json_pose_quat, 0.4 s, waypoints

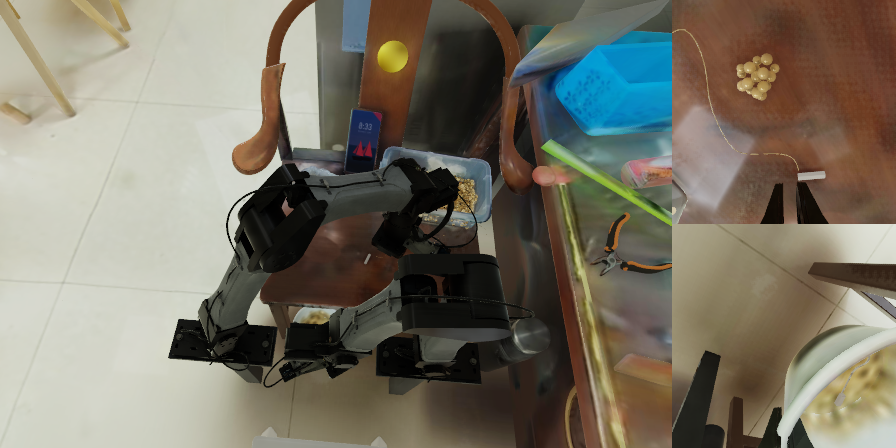R 17 -5 -58, 17 13 -98, 82 54 21, 5. L 215 -124 62, -1 0 -100, -89 46 1, 10. Camera -174 -16 847, 49 2 -87, 8 -100 2
{"right": {"position": [0.017, -0.005, -0.058], "rotation": [0.045, 0.471, 0.876, 0.098], "gripper": 0.005}, "left": {"position": [0.215, -0.124, 0.062], "rotation": [0.004, 0.519, -0.855, -0.002], "gripper": 0.010}}

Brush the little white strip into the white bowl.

{"right": {"gripper": 0.000}, "left": {"position": [0.198, -0.106, 0.026], "rotation": [0.003, 0.514, -0.858, 0.002], "gripper": 0.011}}
